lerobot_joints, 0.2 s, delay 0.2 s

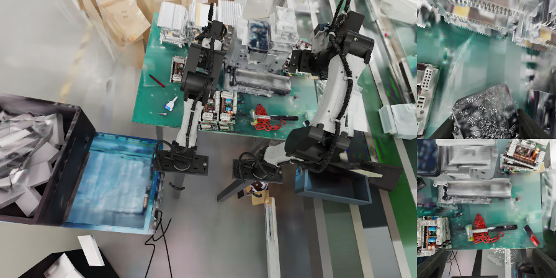R joints -14 78 99 -83 -5 -12, 280 -208 313, 48 -3 -87, -1 -100 2, 94. L joints -9 111 77 -24 -4 -23, 474 96 72, 52 -1 -85, 23 -96 15, 65. Camera -263 169 875, 40 -12 -91, 6 -99 16
{"right_j1.pos": -13.8, "right_j2.pos": 77.5, "right_j3.pos": 99.0, "right_j4.pos": -82.8, "right_j5.pos": -5.1, "right_j6.pos": -12.0, "right_grip.pos": 100, "left_j1.pos": -8.7, "left_j2.pos": 111.1, "left_j3.pos": 76.7, "left_j4.pos": -24.1, "left_j5.pos": -4.0, "left_j6.pos": -23.0, "left_grip.pos": 69}

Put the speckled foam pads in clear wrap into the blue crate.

{"right_j1.pos": -13.8, "right_j2.pos": 77.5, "right_j3.pos": 99.0, "right_j4.pos": -82.8, "right_j5.pos": -5.1, "right_j6.pos": -12.0, "right_grip.pos": 100, "left_j1.pos": -6.0, "left_j2.pos": 107.7, "left_j3.pos": 73.7, "left_j4.pos": -25.2, "left_j5.pos": -3.0, "left_j6.pos": -23.7, "left_grip.pos": 62}
